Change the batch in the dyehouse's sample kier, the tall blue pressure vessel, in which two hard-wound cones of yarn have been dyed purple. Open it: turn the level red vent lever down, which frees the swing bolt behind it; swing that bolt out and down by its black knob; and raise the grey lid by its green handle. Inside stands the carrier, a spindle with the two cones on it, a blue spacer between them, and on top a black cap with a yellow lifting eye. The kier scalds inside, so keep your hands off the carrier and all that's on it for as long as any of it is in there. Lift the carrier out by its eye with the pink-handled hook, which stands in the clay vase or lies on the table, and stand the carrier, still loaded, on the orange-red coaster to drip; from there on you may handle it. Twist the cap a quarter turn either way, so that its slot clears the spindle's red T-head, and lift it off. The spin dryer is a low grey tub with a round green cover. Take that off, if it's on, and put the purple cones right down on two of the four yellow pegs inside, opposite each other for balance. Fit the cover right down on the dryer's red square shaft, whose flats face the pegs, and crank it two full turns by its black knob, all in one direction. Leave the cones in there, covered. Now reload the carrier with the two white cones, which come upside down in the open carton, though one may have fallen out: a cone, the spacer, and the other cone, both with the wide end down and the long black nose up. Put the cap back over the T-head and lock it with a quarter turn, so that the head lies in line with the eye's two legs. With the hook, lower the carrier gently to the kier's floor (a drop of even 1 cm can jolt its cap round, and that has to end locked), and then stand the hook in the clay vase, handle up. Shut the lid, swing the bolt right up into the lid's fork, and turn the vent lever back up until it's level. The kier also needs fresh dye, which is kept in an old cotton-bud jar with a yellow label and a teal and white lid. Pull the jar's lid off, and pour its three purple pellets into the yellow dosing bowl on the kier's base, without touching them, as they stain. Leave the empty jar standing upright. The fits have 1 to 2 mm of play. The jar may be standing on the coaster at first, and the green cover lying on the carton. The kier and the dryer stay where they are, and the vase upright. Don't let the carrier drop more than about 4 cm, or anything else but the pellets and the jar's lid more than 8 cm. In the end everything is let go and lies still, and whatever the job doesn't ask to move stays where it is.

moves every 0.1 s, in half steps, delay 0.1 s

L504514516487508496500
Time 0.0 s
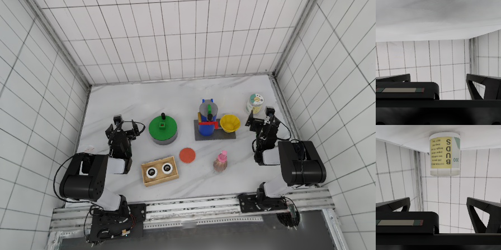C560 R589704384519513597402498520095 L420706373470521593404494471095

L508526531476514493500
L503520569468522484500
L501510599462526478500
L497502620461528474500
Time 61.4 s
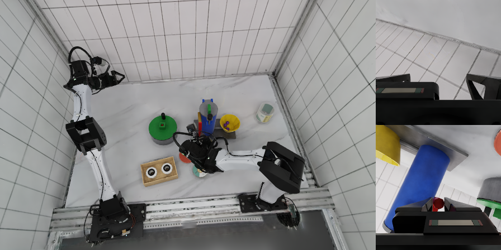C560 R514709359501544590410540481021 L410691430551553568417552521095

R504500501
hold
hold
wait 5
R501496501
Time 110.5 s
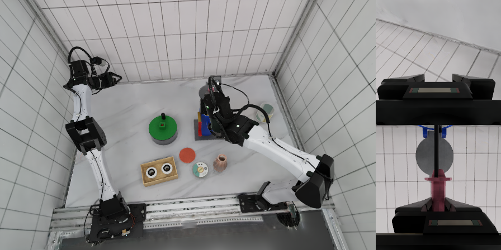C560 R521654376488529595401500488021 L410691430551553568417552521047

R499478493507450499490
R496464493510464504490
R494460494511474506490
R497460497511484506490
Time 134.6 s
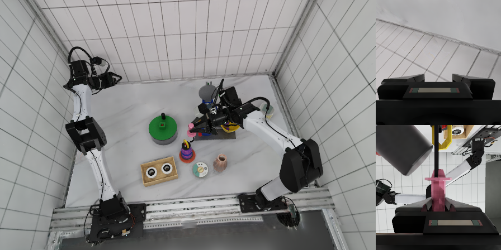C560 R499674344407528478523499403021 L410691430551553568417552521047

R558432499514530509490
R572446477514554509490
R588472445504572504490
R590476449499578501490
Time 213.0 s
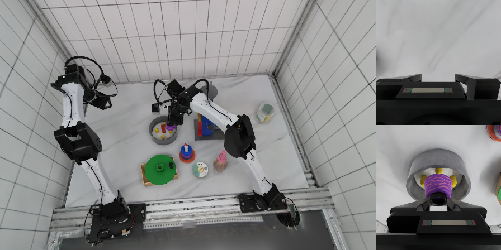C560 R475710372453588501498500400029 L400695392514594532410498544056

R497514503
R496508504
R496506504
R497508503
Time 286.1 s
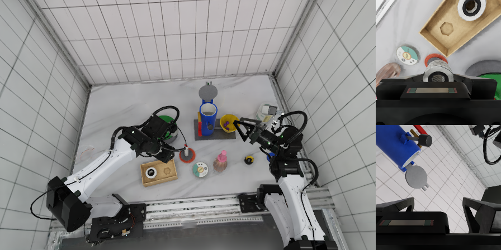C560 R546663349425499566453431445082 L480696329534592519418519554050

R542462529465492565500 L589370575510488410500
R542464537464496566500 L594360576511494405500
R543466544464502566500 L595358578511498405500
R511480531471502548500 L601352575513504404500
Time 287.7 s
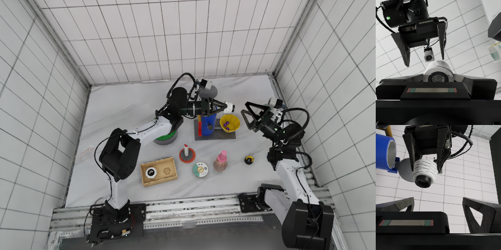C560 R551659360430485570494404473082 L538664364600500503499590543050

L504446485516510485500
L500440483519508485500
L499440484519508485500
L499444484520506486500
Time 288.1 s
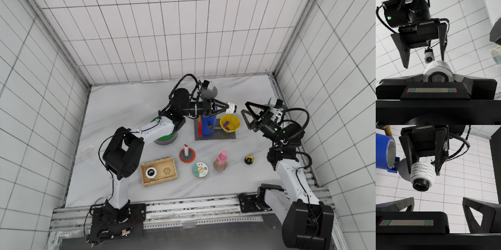C560 R551659361430485570494404473082 L539664364600498501501591541050

L499446484519506488500
L497452486517506489500
L499462487513504490500
L499474490510502493500
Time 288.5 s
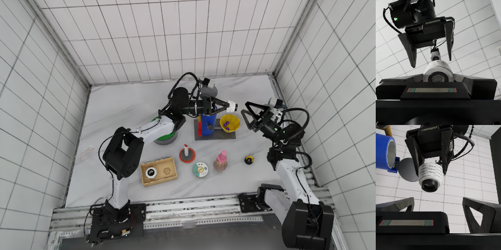C560 R551659361430485570494404473082 L539660363600495499505589546050

L499482493506500497500
L499488496
L497490497
L496490499
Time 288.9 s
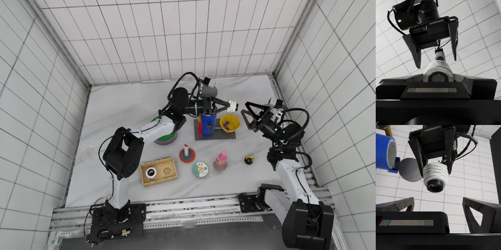C560 R551659360430485570495404474082 L540659362600493497507587548050

L496490499
L497494500
hold
L500506503
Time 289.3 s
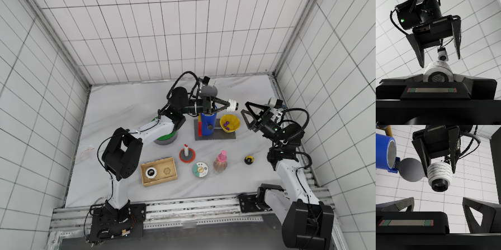C560 R551659360430485570495404474082 L539657361600492497508587549050

L500508503
L500506503
L500504503
hold
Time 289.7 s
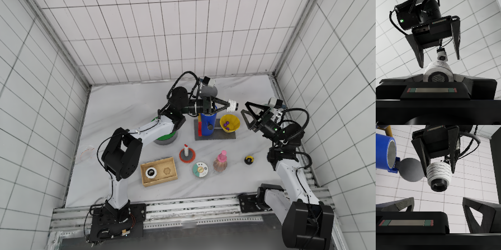C560 R551659360430485570495404474082 L539657361600493497507587549050

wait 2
R497500503
R496500507
R484498513
R479498518500504500500
R484494515
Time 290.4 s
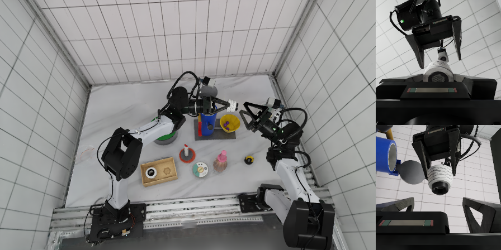C560 R549660361429485569496403475082 L539657361600493497507587549050

R487490515503506497500
R490490515503508497500
R486490514
R488488514
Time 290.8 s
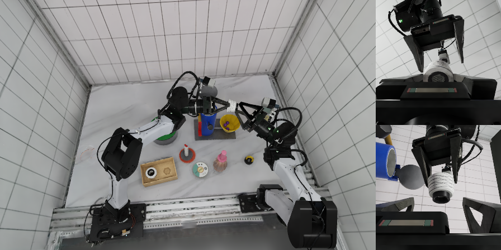C560 R545660361428485568496403475082 L539657361600493497507587549050

R496486515503506497500
R496486513503502497500
R491486508
R489486506503498497500
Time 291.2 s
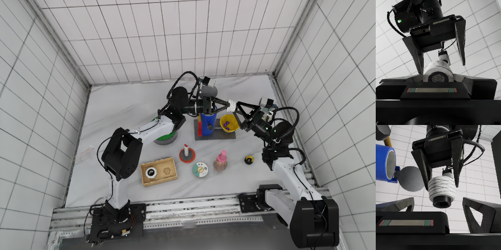C560 R543660362429486569495403475082 L539657361600493497507587549050

R493486504
R500486508
R501486507
R501486507
R501484507
R501484507
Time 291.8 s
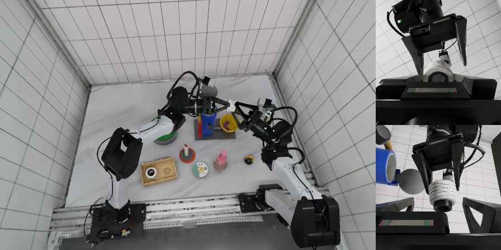C560 R542660362428486568496403475082 L539657361600493497507587549050

R503488506
R501496504
hold
hold
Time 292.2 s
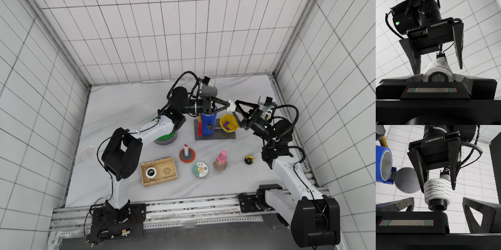C560 R542659362428485568495404473082 L539657361600493497507587549050

hold
hold
hold
R500498500500502500460
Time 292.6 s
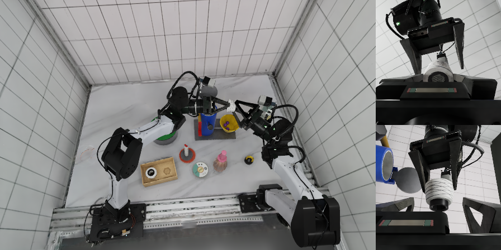C560 R542659362428486568494404474082 L539657361600493497507587549050

R500498500500502500460
R501498499500500500474
R500500497500500500493
R500500497500500500494
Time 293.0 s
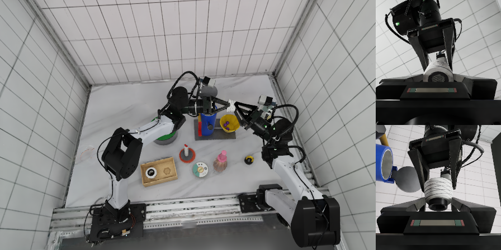C560 R542659363428486568494404474043 L539657361600493498507587549050

R500500497500500500494
R500500497500500500504
hold
hold
hold
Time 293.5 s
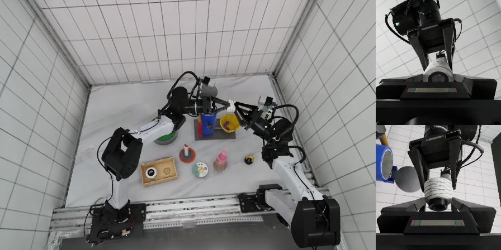C560 R542659362428486568494404474043 L539657361600493497507587549050

hold
L500502500500500500517
L500502500500500500517
L501502499500500500511
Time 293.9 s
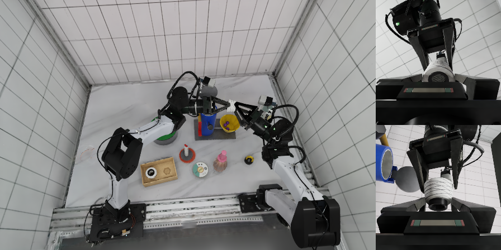C560 R542658362428486568494404474043 L539657361600493497508587549060

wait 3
L483506503
L467508504499500501500
R499514499493502496500 L439520509496500507500
R494526497487504490500 L412530519493498513500
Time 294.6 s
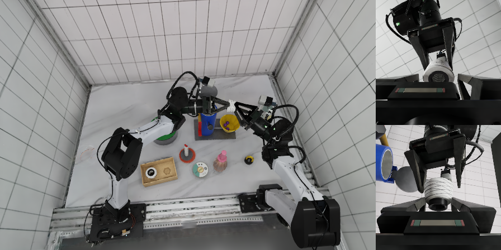C560 R542659362428486568494404474043 L538658362600493497507587549066

R487540490482506476500 L385528534491490520500
R482548484478508463500 L371520539493486524500
R476546478479512450500 L366508543497482525500
R475544474481514440500 L368508545498482524500
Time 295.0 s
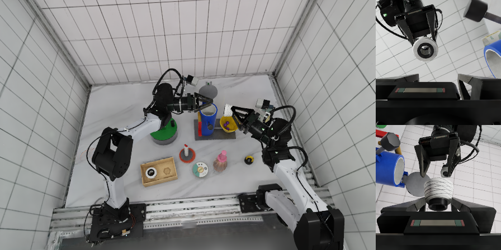C560 R539663359428498570484403480043 L521663371600501506496589546066

R469552471481514429500 L369520543497484525500
R469562474480516419500 L374526542497484525500
R465562475483516416500 L374530545497484525500
R466558477484516415500 L375534544497484525500
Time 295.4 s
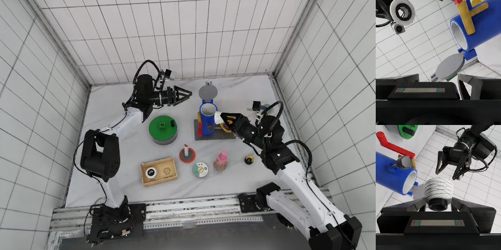C560 R530665352432522569456412485043 L500666383597513520479587544066

R466556480488514416500 L375534544498484527500
R466558483488512416500 L375542546497482528500
R466558483488512419500 L376556548494482528500
R466554483488512422500 L375568549491480528500
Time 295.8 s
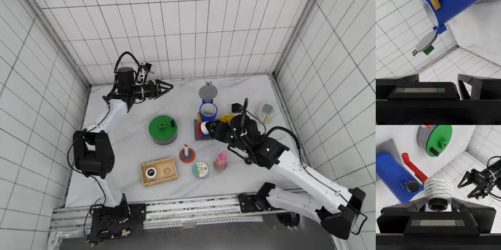C560 R518673346445552565425434489043 L479667393591523533463582544066

R469550485490510423500 L373570551488480528500
R470554487488510422500 L373566551491480528500
R470556490487510423500 L375562549493480527500
R469556491488510425500 L375564546493478527500
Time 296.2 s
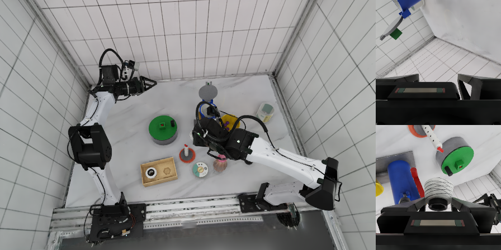C560 R507680342466572561407465489043 L458674405582534545447575539066

R463558494490508435500 L376566548491478525500
R460560497491506442500 L375566549491478525500
R482560498495506460500 L375568549490478527500
R501556501499506476500 L375570546488478525500
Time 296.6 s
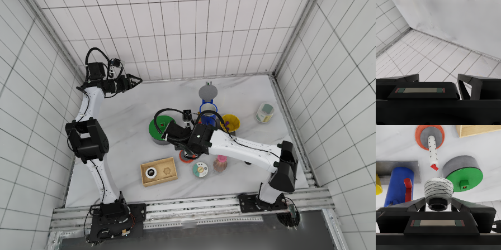C560 R495689341488582556401493489043 L438681416571544556433567532066

R521536502502508484500 L378570544488478522500
R521522505503508489500 L382570542488478522500
R515512504504506493500 L403560535490482515500
R515512504503506492500 L423548530491486511500
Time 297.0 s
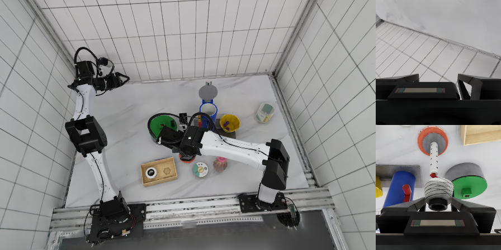C560 R495693341492583556401498490043 L418689427557551564422558524066

R514512503502506493500 L454534519494492506500
R514508503502506493500 L476522512496496504500
R514510503502504493500 L489516500494498500500
R513510502502504493500 L494514494494500500500
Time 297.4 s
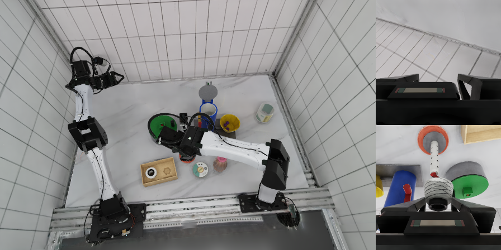C560 R496693341493582557400498491043 L411692432552552568418553521066

R511510500499502493500 L497516489492500500500
R507508499 L497516489490500498500
R504506499 L497516489492500497500
L497516489492500497500
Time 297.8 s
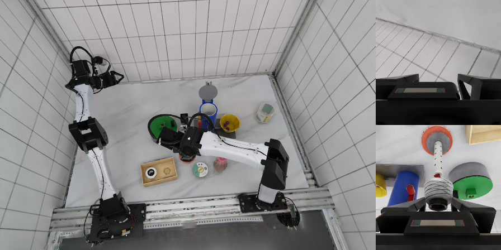C560 R497695341496582557400501492043 L410692433551552568418553522066

L497518489492500497500
L499516490492500497500
L499514493494500497500
L499510496
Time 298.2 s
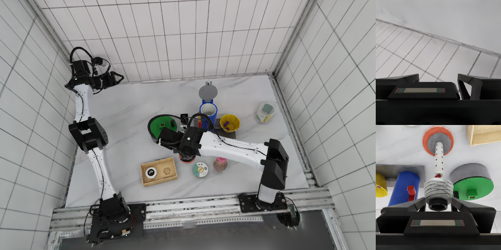C560 R497695341497582557400501492043 L410693432552554567418554520066

L500508500
hold
L501496501
L501496501
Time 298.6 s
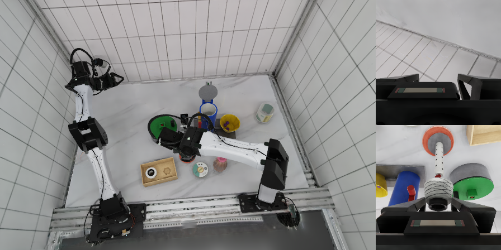C560 R497695341497582557400501492043 L410695431552554566418554519066

hold
L501496501
L501496501
hold
L501496501
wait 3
R496498501
R496498504496500501500
R496502504
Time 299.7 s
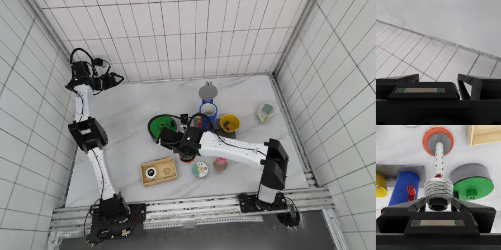C560 R497695341497582557400502492043 L410694431552554566418554520066

R496506501
R499512501
R497516503
R497518503
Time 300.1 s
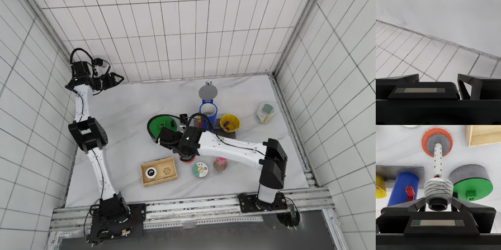C560 R497696341497583556400501492043 L410694431552554566419555520066

R499522501
R499524501
R499526501
R496520501
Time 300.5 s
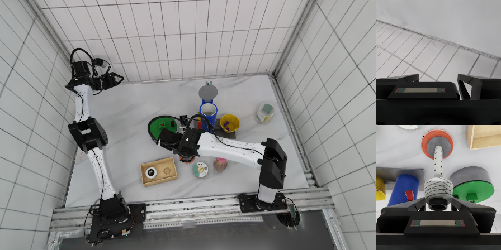C560 R497698341497583556400502492043 L410694431552554566419555520066

R494520503
R494520503
R497524503
R497522503
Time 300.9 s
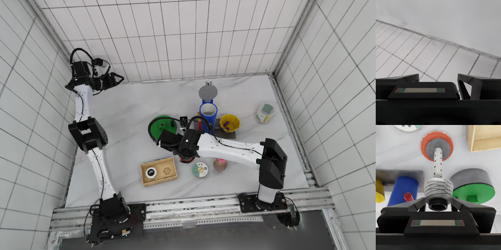C560 R497700341497583556400502492043 L410694431552554566419555520066

R497522503
R497522503
R497524503
R496522501
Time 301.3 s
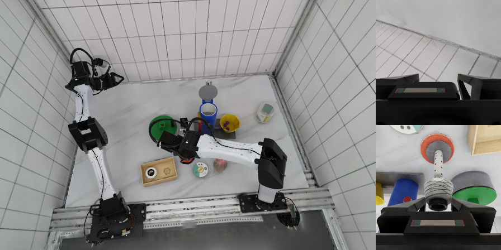C560 R497703341497583556400502492043 L410694431552554566419555520066

R496522501
R496522501
R496524501
R496522501
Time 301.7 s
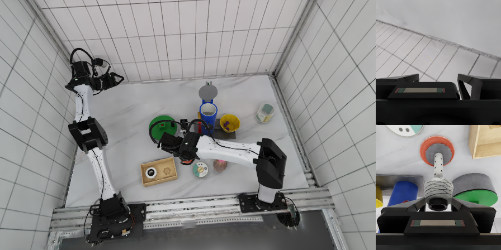C560 R497705341497583556400502492043 L410694431552554566419555520066

R496522501
R496522501
R496524501
R496522501
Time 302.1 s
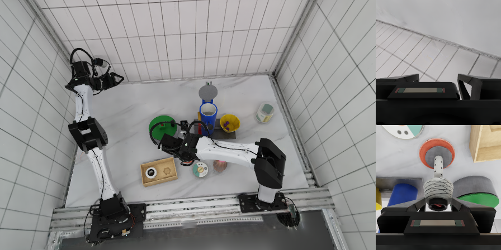C560 R497708341497583556400502492043 L410694431552554566419555520066

R496522501
R496522501
R497524500
R497522500
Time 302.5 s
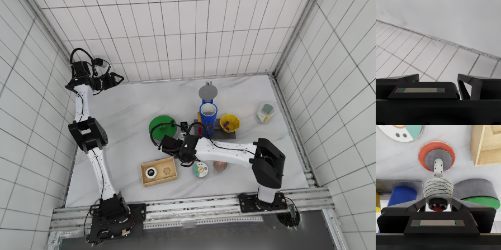C560 R497710341497583556400502492043 L410694431552554566419555520066

R496522501
R496522501
R497524500
R499522501
